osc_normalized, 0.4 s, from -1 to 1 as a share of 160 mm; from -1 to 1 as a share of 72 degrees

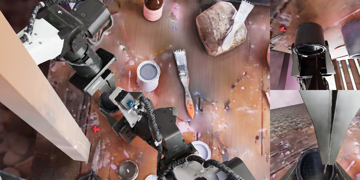R 275 97 61, 32 89 -32, 94 -34 -1, 60. L 287 99 116, -20 -58 -79, 93 -37 5, 0. Camera 68 -33 980, 27 10 -96, 34 -94 0

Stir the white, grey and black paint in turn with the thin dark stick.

[0.000, 0.000, 0.000, 0.000, 0.000, 0.000, -0.01, -0.166, 0.126, 0.016, 0.040, 0.132, 0.030, 1.00]
